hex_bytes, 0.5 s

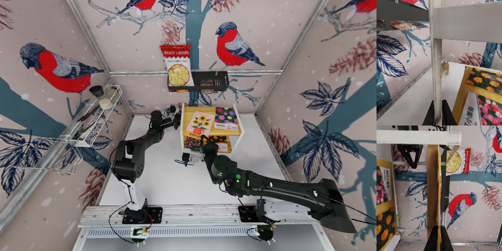R 65 456 312, -24 1 97, -2 -100 1, 3. L -22 553 538, 91 0 41, 41 0 -91, 8. Camera 796, 0 76 65, 100 0 0

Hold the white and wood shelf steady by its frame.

7FD8887FE800800800FFF800800800800800800F76
